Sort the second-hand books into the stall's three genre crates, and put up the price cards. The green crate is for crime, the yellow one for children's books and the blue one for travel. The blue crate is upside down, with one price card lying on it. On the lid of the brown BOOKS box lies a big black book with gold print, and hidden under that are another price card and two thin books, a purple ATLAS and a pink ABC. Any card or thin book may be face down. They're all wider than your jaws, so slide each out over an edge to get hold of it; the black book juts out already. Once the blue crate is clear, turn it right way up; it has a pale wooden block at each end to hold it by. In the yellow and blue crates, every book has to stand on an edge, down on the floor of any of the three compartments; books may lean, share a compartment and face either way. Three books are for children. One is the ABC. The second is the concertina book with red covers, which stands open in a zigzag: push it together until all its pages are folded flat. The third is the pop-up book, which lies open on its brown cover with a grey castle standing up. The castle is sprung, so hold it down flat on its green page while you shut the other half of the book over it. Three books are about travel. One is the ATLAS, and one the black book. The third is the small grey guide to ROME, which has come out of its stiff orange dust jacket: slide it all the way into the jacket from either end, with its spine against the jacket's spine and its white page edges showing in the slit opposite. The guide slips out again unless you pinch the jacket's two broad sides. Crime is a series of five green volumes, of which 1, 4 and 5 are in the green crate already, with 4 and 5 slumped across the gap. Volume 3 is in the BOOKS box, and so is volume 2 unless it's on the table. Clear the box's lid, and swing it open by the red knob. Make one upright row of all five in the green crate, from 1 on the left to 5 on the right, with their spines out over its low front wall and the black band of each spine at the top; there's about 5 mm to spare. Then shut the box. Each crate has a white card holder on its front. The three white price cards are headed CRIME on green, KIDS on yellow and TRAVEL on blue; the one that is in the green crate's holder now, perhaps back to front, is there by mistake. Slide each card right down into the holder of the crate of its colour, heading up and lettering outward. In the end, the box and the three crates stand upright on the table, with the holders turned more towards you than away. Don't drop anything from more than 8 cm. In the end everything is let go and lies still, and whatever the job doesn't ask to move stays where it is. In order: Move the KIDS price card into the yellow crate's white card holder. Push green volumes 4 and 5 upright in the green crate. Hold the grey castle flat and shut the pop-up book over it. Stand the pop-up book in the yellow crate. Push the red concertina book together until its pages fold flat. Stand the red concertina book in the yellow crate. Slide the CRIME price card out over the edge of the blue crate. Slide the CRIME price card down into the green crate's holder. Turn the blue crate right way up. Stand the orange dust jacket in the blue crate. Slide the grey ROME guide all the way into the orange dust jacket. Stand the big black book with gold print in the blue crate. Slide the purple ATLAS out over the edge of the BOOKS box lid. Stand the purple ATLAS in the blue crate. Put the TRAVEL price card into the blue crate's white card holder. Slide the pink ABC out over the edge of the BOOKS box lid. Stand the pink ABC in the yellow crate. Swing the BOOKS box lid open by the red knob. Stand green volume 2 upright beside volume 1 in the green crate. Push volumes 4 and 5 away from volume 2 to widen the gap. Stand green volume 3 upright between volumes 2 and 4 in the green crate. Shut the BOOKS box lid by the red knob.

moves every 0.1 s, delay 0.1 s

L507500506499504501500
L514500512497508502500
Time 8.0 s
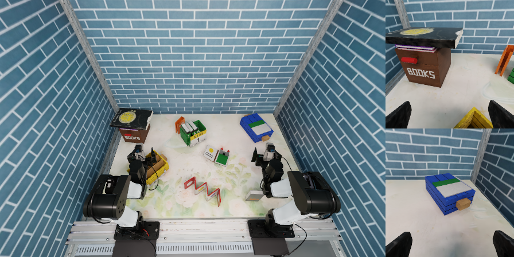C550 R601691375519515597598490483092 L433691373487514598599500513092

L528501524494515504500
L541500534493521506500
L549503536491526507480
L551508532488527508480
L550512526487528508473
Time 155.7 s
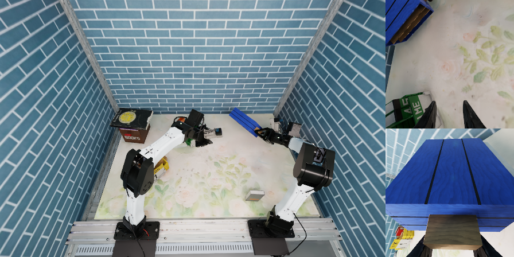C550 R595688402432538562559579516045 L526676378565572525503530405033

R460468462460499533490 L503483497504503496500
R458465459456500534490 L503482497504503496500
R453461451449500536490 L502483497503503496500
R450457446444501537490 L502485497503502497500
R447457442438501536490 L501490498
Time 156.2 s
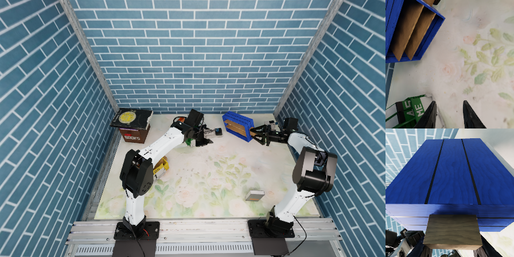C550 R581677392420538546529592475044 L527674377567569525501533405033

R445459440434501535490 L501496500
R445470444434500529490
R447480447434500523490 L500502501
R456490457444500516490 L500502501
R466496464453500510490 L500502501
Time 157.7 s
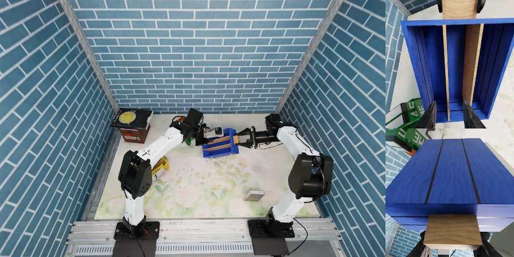C550 R554666371407536512502537407044 L527672377569568526501534406033

R499499495497500501490
R500499497
L500502500
L500503500
L500503500
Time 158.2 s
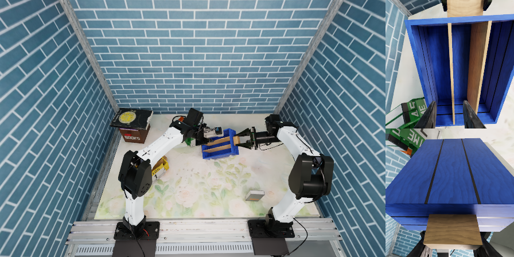C550 R554665370407535511502534406044 L527671377569568526501534406033

L500503500
R500502500 L499502500
R500502500 L499502500
R500502500
R500502500
R500502500
R500502500
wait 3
L506507501499499500500
L511514502498498501500
L510513503
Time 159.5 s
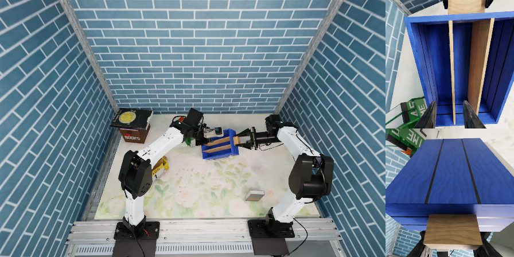C550 R554665369407535511501533406044 L527673377568569526501534406033

L513512503
L513506505501498498500
L513503506502498497500
L512503506501498497500
L511503505501498498500
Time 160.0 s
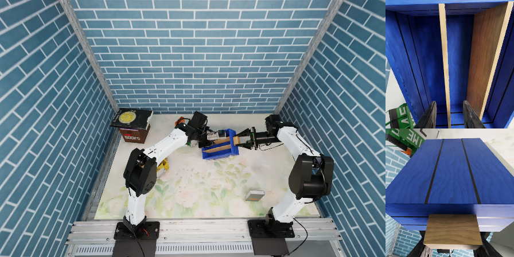C550 R554665369407535511501533406044 L531678378566570525502532405033

L510503505
L511502505
L511501505501499497500
L510498506502499497500
L508495505502499497500
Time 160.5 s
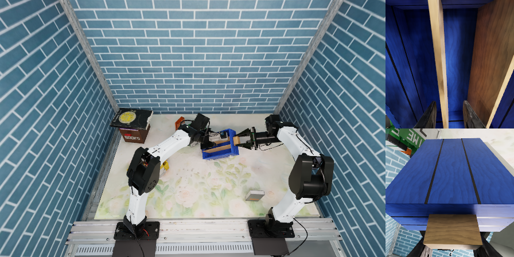C550 R554665369407535511501533406044 L533682378566571525502531405033

L507493504502499497500
L506492504502499497467
L506492503502499497467
L506492503502499497486
L506493501
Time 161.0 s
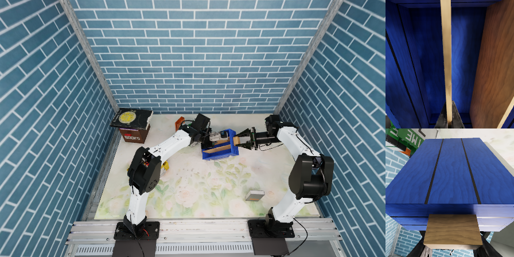C550 R554665369407535511501532405044 L534683379566571526504531405004

L506493501
L505493501
L505494500
L505494500
L505494500
L504494500
L504494500
L504494500
L503494500
L503495500
L503495500
L503495500
L503495500
L503495500
L503495500
L503495500
L503495500
L503495500
L503496500
L502496499
L502496499
L502496499
L502496499
L502496499
L502497499
L502497499
L502497499
L502497499
L502497499
L502497499
R500501500500499500521 L502497499
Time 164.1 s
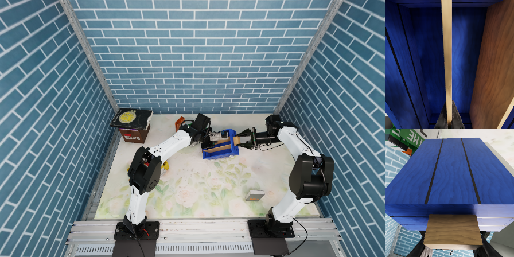C550 R554665369407535511501533406044 L534682380566570527504532406004

R500501500500499500521 L502497500
R500501500500500500519 L502497499
R500504498496500500500 L496500501
R500505497494501500500 L496501501
R500505497494501500500 L496501501
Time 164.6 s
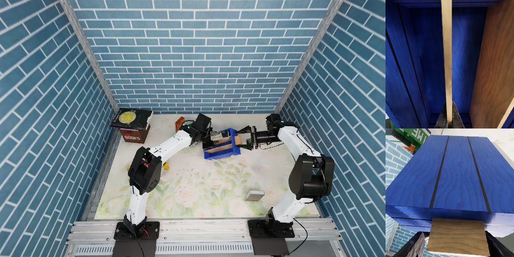C550 R554664370407534512502538407064 L536681380567569527505531405004

R505503498495501500500 L497501501
R510502498495501500500 L497500501
R518499497496501500500 L497501501
R524497498496501499500 L495501502
R522498497497501499500 L494503503
R522498496497502499500 L491505503500498504497
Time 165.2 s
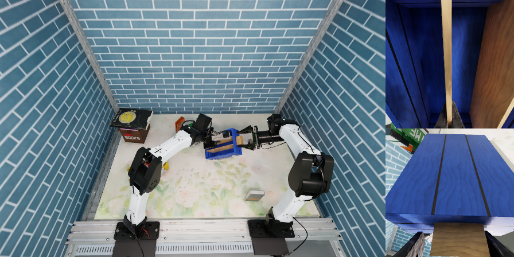C550 R556663369406534510503536407064 L538680379570567525503532405004

R519498494497501499500 L489507504499498505497
R519497496497501499500 L490507503499498505497
R518498497497501499500 L491507502499498504497
R516500496497501499500 L492508502499497504497
R514500496496501499500 L493508502499498503497
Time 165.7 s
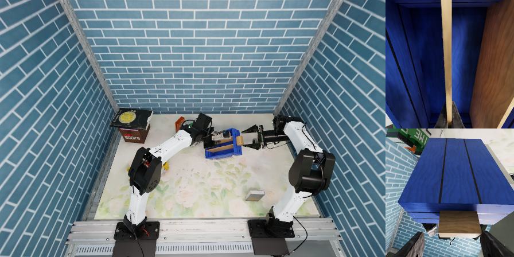C550 R562661369406533511502536407064 L537680379569567525502533406004

R515499497496501498500 L494506502499498502497
R516499497497502498500 L496505501
R514500497497502498500 L498504500
R512502496496501498500 L499504498
R509503497496501498500 L500504498
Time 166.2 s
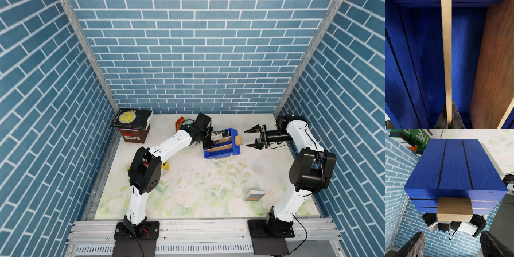C550 R565660369406533511502536407064 L536680380567569527503533406004

R509503498496501498500 L500503498
R509504498496501498500 L501501499
R509504498496502498500
R507503499496501498500
R504502499497501498500
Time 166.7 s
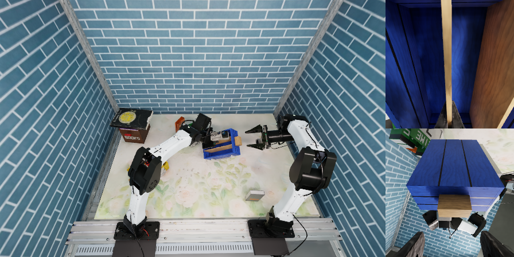C550 R566660368406533511502535406064 L536681379567569526503533406004

hold
hold
hold
hold
hold
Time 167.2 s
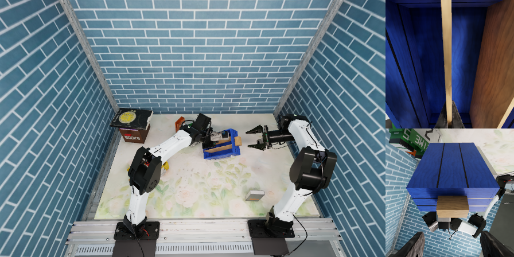C550 R567661368407535510502533406064 L536681379567569526503533406004

L497504494496497502497
L493509488492495505497
L483518475484489512497
L472525463478484518497
L462531449474479525497
